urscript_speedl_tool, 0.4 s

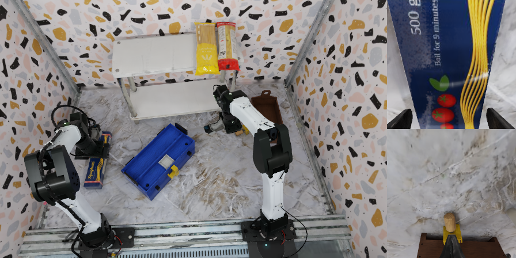R 167 869 547, 17 97 14, -27 -9 96, 0. L -420 915 430, 0 100 5, 100 0 3, 85. Camera 949, 0 85 53, 100 0 0

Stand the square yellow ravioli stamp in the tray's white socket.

speedl(in_tool([-0.013, 0.016, 0.037, 0.00, -0.12, -0.15]), a=5) # right
rq_move(255) # right
speedl(in_tool([0.000, 0.000, 0.000, 0.00, 0.00, 0.00]), a=5) # left
rq_move(25) # left
